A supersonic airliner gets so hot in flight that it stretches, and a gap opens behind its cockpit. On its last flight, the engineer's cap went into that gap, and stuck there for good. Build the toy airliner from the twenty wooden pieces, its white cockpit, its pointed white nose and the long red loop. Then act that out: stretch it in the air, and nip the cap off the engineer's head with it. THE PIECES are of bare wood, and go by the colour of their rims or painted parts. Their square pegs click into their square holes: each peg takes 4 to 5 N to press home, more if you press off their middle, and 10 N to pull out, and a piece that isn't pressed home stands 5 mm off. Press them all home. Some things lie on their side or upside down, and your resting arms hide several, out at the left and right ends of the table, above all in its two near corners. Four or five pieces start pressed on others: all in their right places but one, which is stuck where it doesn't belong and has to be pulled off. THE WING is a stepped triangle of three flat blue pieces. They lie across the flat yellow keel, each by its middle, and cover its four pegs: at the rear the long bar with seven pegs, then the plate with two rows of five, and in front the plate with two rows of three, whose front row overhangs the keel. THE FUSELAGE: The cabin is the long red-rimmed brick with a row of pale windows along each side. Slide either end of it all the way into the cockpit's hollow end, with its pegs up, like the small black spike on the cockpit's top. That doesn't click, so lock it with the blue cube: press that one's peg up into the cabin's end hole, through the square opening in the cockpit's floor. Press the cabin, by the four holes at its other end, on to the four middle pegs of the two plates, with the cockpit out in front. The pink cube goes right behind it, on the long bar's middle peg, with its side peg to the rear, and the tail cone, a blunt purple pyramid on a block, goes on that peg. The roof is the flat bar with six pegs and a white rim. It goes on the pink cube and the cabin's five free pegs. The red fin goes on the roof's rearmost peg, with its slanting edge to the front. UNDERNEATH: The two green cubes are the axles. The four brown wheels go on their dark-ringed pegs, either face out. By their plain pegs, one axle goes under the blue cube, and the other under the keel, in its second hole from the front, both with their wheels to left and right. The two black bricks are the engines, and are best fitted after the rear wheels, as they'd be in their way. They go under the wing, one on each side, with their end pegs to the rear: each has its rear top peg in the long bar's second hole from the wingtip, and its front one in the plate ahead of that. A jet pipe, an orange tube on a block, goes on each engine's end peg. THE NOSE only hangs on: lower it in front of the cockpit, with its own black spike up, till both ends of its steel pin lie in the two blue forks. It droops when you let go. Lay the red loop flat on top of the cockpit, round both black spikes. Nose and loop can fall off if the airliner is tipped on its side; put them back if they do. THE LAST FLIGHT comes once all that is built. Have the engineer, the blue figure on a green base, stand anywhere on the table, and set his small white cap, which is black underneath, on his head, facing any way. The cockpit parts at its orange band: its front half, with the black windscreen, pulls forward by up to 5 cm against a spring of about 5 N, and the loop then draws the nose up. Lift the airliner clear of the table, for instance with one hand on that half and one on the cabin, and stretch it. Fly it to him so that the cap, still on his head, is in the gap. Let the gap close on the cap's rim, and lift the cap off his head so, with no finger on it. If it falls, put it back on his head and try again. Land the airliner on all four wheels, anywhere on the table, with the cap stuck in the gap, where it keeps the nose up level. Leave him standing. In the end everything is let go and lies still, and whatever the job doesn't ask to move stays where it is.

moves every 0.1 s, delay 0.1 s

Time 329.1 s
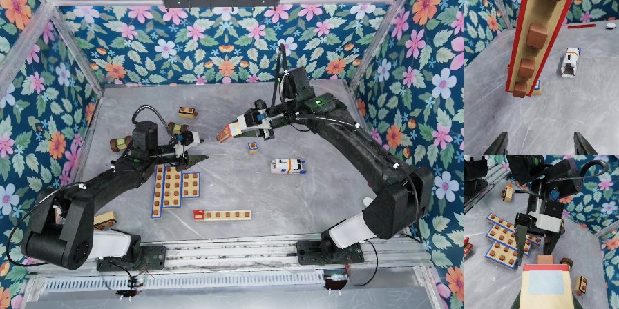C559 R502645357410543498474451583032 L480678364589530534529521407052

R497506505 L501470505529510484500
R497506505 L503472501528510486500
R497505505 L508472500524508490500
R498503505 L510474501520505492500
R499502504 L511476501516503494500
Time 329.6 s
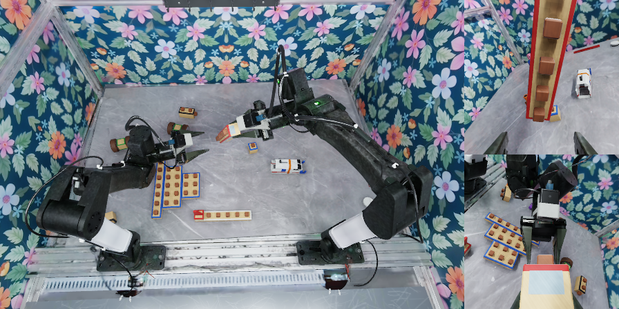C559 R501646357410543499475451583032 L481673368594507532527541413052

R499503503 L511481502512502496500
R500503502 L509485502508502497500
R500503502 L507490503506501498500
R500503502 L507494503504501499500
R500503502 L508497502503501499500
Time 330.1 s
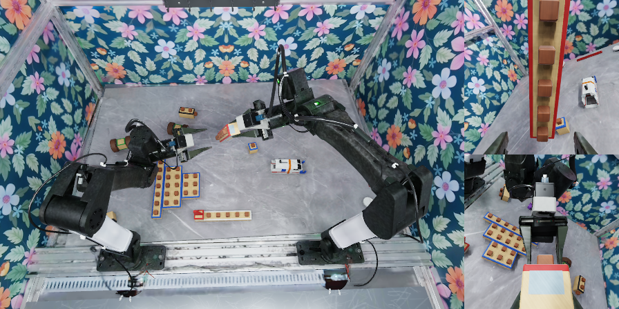C559 R501646358410543499475450583032 L483669367595502530525548416052

R500503502 L508496503503500499500
R500503502 L507496505504499499500
R500503502 L505494506504499499500
R500503502 L504494506504499499500
R500503502 L504493505504500499500
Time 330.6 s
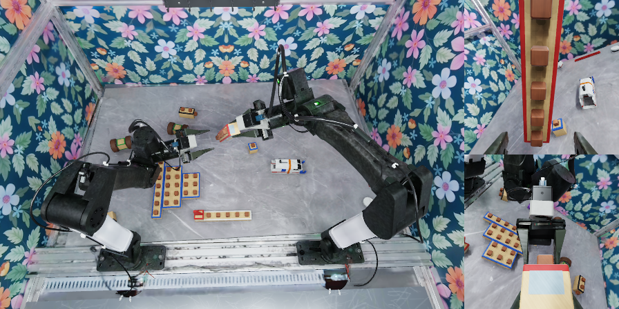C559 R501646358410543499475450583032 L485670367596502529525547415052

R500502502 L503494504504500499500
R499502501 L503494504504500499500
L503495504504500499500
L503495504504500499500
L503495504504500499500
L503494504504500499500
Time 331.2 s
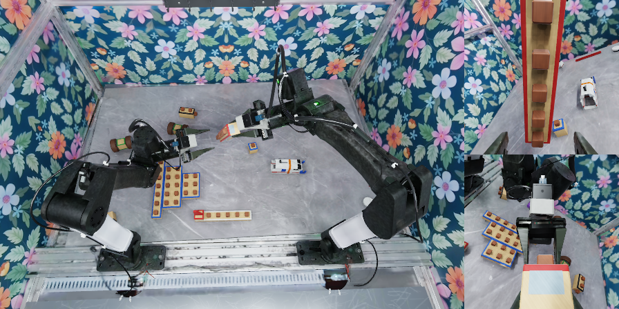C559 R501647358410544500476450583032 L485670367596502529525547415052

L503494504504500499500
L502494503504500499500
L502495502504500499500
L502495502504500499500
L502495502503500499500
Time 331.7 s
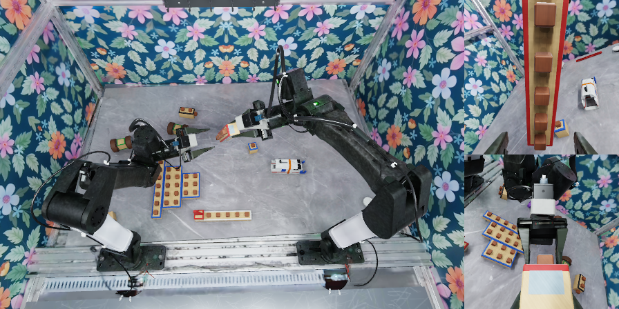C559 R501647358410544500476450583032 L485669368596502529525548416052

L502496502503500499500
L502496502503500499500
L502496502503500499500
L502496502
L502496502
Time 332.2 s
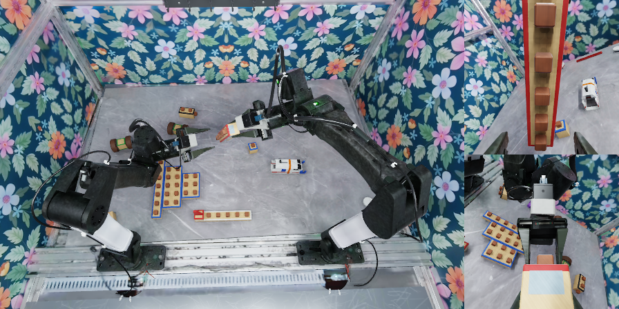C559 R501647358410544500476450583032 L486669368596502529525548416052

L501496502
L501496501
L500498501
hold
hold
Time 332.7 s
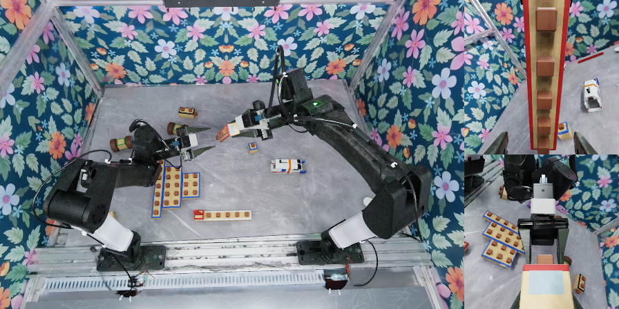C559 R501647358410544500476450583032 L486669368596500529525550417052

L507496501501500501500
L514493503502500501500
L517498504501500502500
L515505506
L511512507496498503500
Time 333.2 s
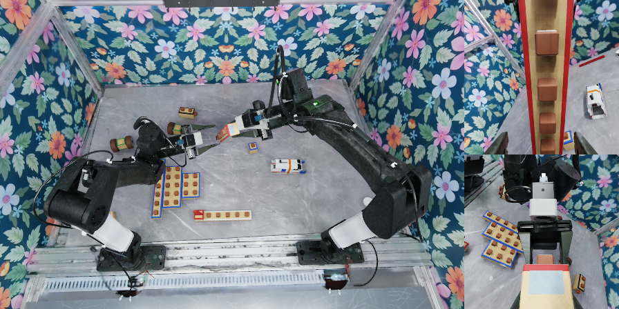C559 R501647358410544500476450583032 L490666369596499528524553419052

L506513506495498502500
L505506503497498501500
L505501501
L505500500
L505500501
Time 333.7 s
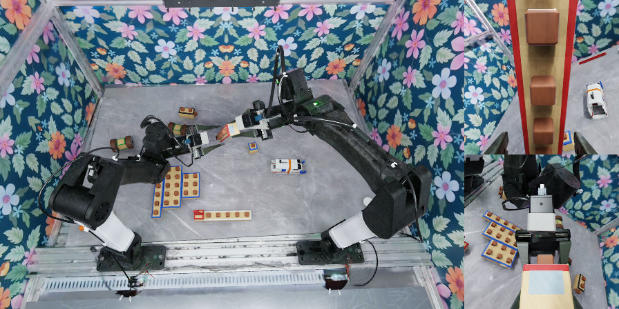C559 R501647358410544500476450583032 L494668370596501529524551418052

L505502503
L505502503
L505504503
L503504502
L503504501
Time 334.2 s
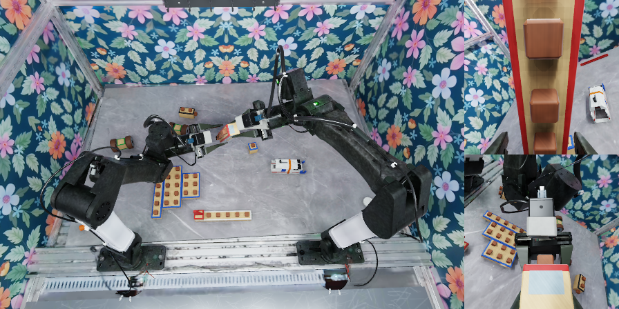C559 R501647358410544500476450583032 L496667370596500529525552418052

L502504501
L501504501
L500504501
L500504501
L500504501
L500504501
L500504501
L500504501
L500503501
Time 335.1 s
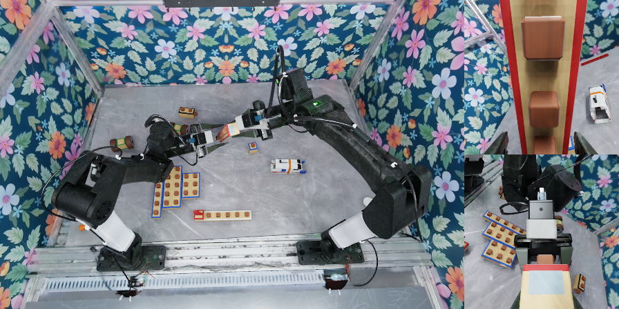C559 R501647358410544500476450583032 L496667371596501530525552418052

L500502500
hold
hold
hold
hold
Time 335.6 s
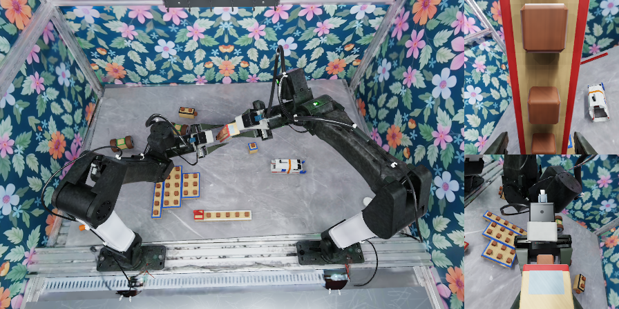C559 R501647358410544500476450583032 L496668371595502530525550417052

L500500500500501500460
L500500500500501500460
L500500500500501500467
L500499500500500499468
L500499501500500499468
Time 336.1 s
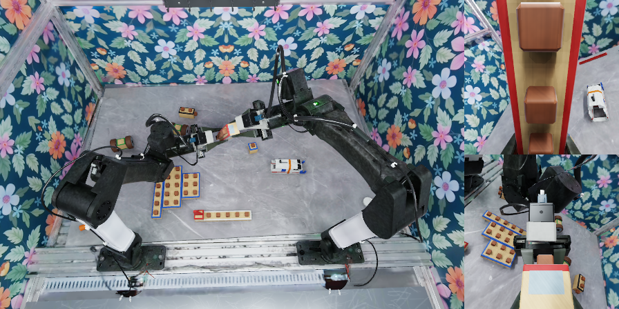C559 R501647358410544500476450583032 L496668371596502529524550417033

L500499501500500499468
hold
hold
hold
hold
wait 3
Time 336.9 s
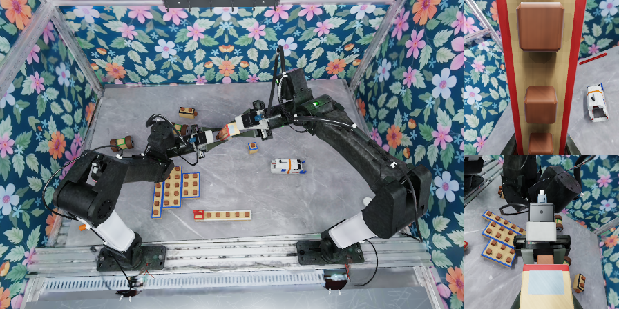C559 R501647358410544500476450583032 L496669371596502529524550417033

R500499499500500500514
R500500500500500500512
R500500500500500500510
L500498500
L499498500
L500498500
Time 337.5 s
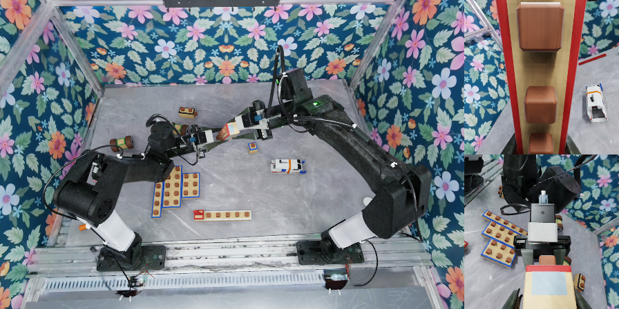C559 R501647358410544500476450583043 L496669371596502529525549416033

L500498500
L500498499
L500498500
L500498500
L500498500
L500498500
L500498499
L500498500
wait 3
R503498500
R505497500
R512494499
R518491499
R525487498
R529481498
R523482495 L499492502502498501490
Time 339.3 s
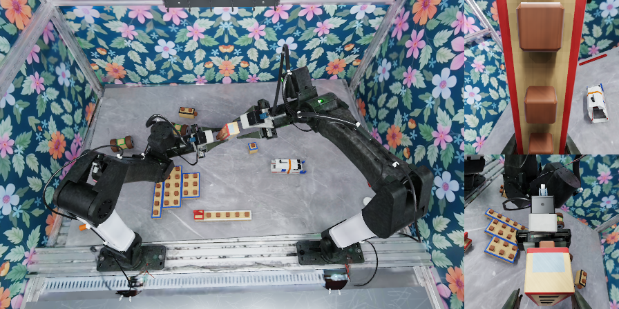C559 R505647359410545500476452584043 L496669371596501529525549417033

R517485492 L498484504503496501490
R512489491 L495488506499494505490
R511490492 L493493506495492507490
R512489495 L491505503490490512490
R512488495 L489517501485489516490
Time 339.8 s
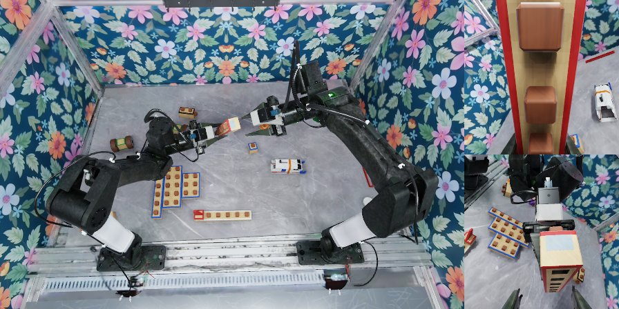C559 R510644359410545499476452584043 L495665373594504534527552419033

R509489495 L485524497482488519490
R506490495 L482527492481488520490
R505492495 L477529486481489522490
R505492496 L474531481481490523490
R504491496 L471531476481491524490
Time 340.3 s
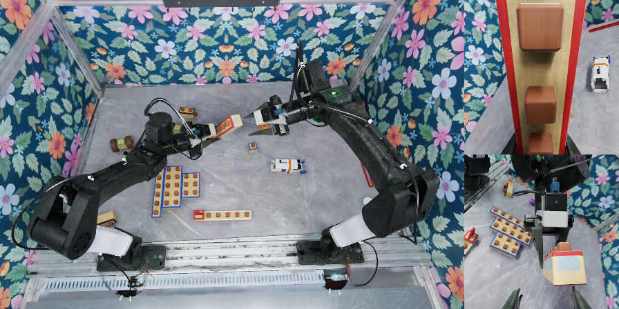C559 R512643359411545499475452584043 L489670372584529545530543415033

R504491497 L469530471482493524490
R504491497 L469531469482494524490
R504491497 L470531469482495525490
R504491497 L473534473482496526490
R504491497 L475536476481497526490
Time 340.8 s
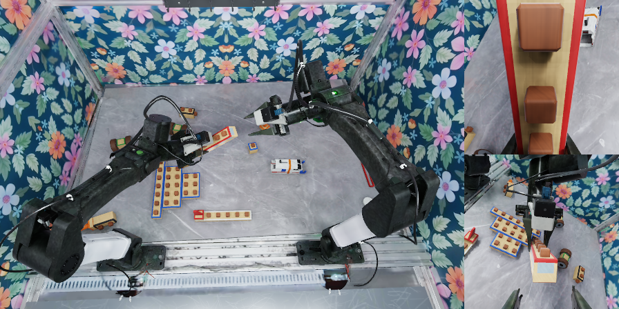C559 R512643358410545499475452584043 L479678364568559544528535411033

R504493497 L475537479481499526490
R503495497 L476539480481500527490
R502498498 L475538478481501528490
L474534475482502528490
L472528474482503527490
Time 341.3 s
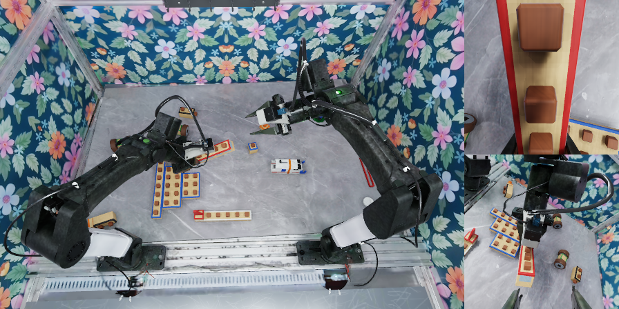C559 R513641358410544499475450583043 L473689360545583532521525405033

L470524474482503527490
L469519472482504527490
L468515470483505527490
L468513469483506525490
L469512470484506524490
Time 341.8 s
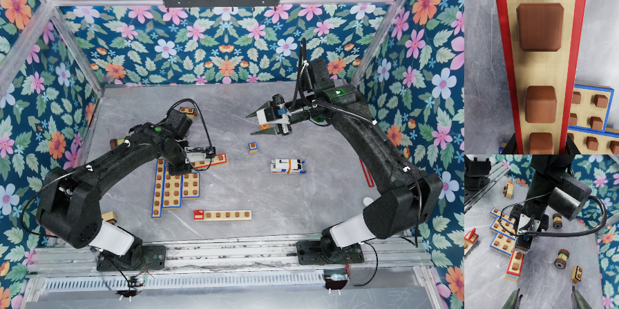C559 R513641358410544499475451583043 L465695356519597516512514402033

L475510474487505518490
L480511476488503514490
L483511478490501510490
L485511480490501508490
L487510480491501506490
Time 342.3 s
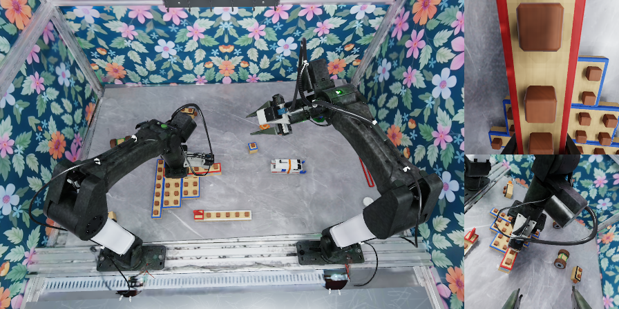C559 R513641358410544499475450583043 L460698353505599509506509401033

L488512480491501506490
L489515480491500506490
L489516480491500505490
L490515481491500505490
L491513482492500504490
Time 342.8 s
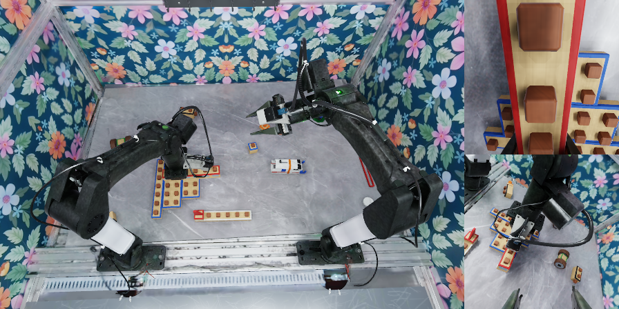C559 R513641358410544499475450583043 L459700352502600507506507400033

L491511483493500504490
L491511482493500504490
L491510482492500504490
L491508483492500504490
L492508483492500504490
